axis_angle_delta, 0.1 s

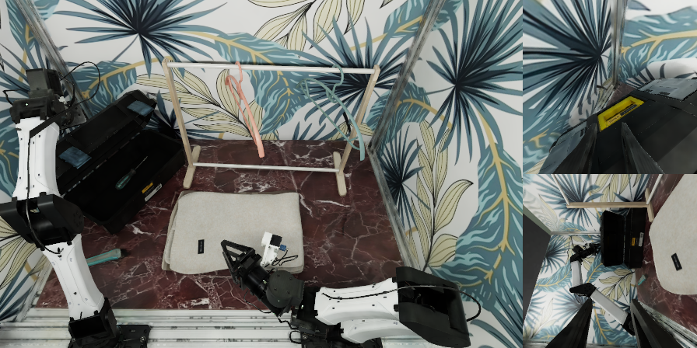R 160 -10 213, 69 73 2, 2 1 -100, 48. L 529 483 319, 65 41 -64, 51 -86 -3, 31. Camera -144 -86 884, 63 -1 -77, 0 -100 1

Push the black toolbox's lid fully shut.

right position: 0.0 0.0 0.0; gripper: 4.8
left position: -0.1 -0.7 -2.4; rotation: -0.90 0.27 -0.34 2.5; gripper: 3.1
